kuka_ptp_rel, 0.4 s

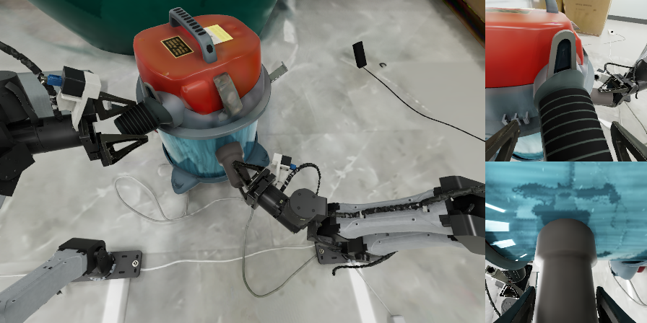R joints 76 73 21 51 31 90, 170 -23 216, 71 70 0, 0 -1 -100, 61. L joints -9 52 63 -35 58 19, 214 173 361, 35 -91 -23, -93 -37 5, 93. Camera -83 -1 727, 48 -7 -87, -7 -100 4

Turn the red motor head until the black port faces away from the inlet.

R: PTP_REL {A1 0.12, A2 -0.16, A3 0.33, A4 -0.80, A5 0.52, A6 0.00}
R: GRIP(44.6)
L: PTP_REL {A1 10.19, A2 6.82, A3 4.95, A4 -7.67, A5 9.00, A6 10.51}
